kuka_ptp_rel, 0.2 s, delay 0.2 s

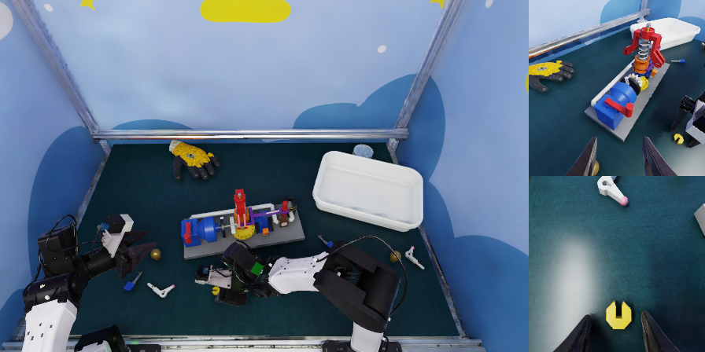R joints 59 102 47 2 -18 -22, 169 66 15, 4 64 -77, 100 -7 -1, 45. L joints 17 42 32 -32 56 36, 233 234 198, 65 -66 -38, -71 -70 -1, 42. Camera -125 -58 883, 64 -1 -77, -1 -100 0

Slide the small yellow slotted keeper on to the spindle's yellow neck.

R: PTP_REL {A1 0.08, A2 0.01, A3 0.05, A4 -0.04, A5 0.07, A6 0.07}
R: GRIP(43.9)
L: GRIP(41.6)
